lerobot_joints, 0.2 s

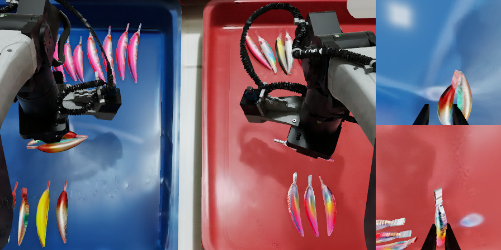R joints 6 125 94 -60 0 -62, 407 -189 22, -1 0 -100, 93 -37 -1, 11. L joints -3 132 106 -65 0 79, 440 211 18, -2 1 -100, -99 -14 2, 29. Camera 10 3 859, 46 -1 -89, -1 -100 0
{"right_j1.pos": 6.0, "right_j2.pos": 124.9, "right_j3.pos": 94.5, "right_j4.pos": -60.3, "right_j5.pos": 0.2, "right_j6.pos": -62.2, "right_grip.pos": 11, "left_j1.pos": -2.8, "left_j2.pos": 132.5, "left_j3.pos": 106.3, "left_j4.pos": -64.8, "left_j5.pos": -0.4, "left_j6.pos": 79.2, "left_grip.pos": 30}

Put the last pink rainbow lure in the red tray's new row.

{"right_j1.pos": 6.0, "right_j2.pos": 124.9, "right_j3.pos": 94.5, "right_j4.pos": -60.3, "right_j5.pos": 0.2, "right_j6.pos": -62.2, "right_grip.pos": 5, "left_j1.pos": -2.8, "left_j2.pos": 132.1, "left_j3.pos": 106.5, "left_j4.pos": -65.3, "left_j5.pos": -0.4, "left_j6.pos": 79.2, "left_grip.pos": 25}
